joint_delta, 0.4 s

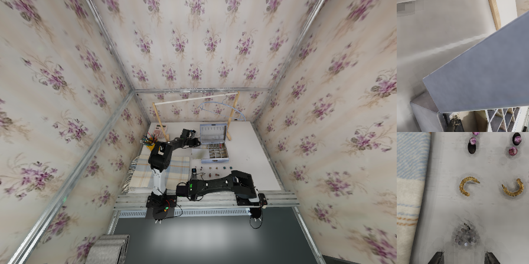R joints 87 118 84 -54 29 84, 101 83 41, 49 2 -87, 4 -100 0, 36. L joints -20 118 73 -6 42 -27, 420 32 66, 22 -78 -58, -25 -62 74, 0. Camera -124 59 886, 64 -1 -77, -2 -100 0

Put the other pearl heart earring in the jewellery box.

R486519464562499484501 L498507499489488500500
